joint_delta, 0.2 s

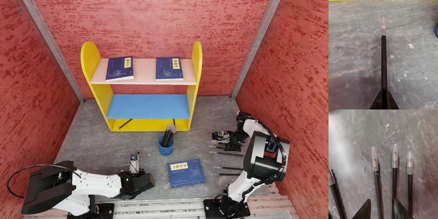R joints -21 97 62 -55 -13 -99, 280 -373 66, 8 20 -98, 98 -22 3, 32. L joints -74 84 28 -17 -46 -66, 183 114 41, 74 1 -67, 0 -100 -2, 7. Camera -125 -22 855, 66 -2 -75, -3 -100 0

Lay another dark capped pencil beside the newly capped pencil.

R490525503486511460501 L500500500500500500493
